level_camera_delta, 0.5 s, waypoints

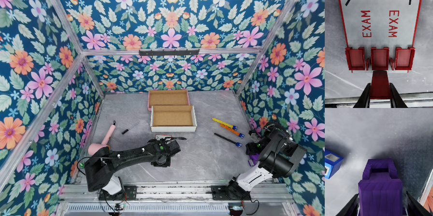R 556 890 323, -1 100 0, 100 1 5, 69. L -20 845 251, 2 99 11, 100 -1 -8, 27. Camera 910, -1 79 61, 100 2 0

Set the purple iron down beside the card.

R499500499500500500431 L502510502501501500473
